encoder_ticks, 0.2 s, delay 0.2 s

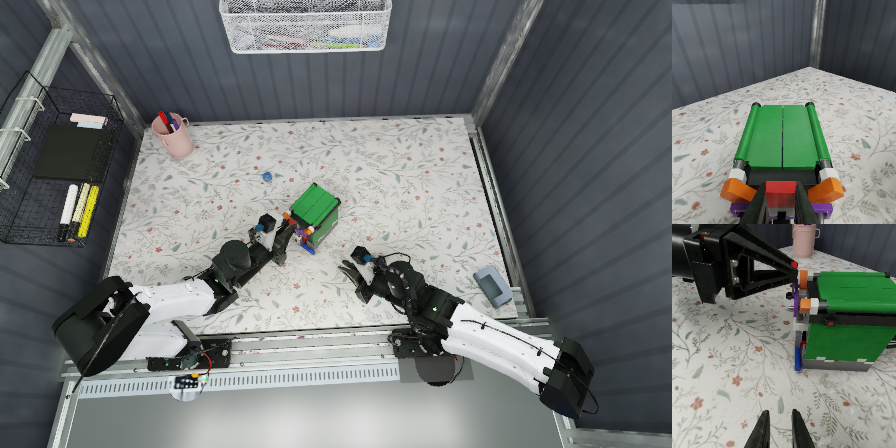R joints 53 31 10 0 0 0, 165 -91 134, 57 74 -35, 79 -61 0, 15. L joints -46 78 18 51 -5 0, 271 42 156, 75 -65 -14, -66 -75 -1, 17. Camera -146 -48 965, 46 -3 -89, -5 -100 0
2653,2399,2164,2047,2050,2045,15,1529,2937,2252,2633,1988,2045,17

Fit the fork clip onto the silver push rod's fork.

2653,2399,2164,2047,2050,2045,16,1532,2967,2238,2676,1992,2045,12
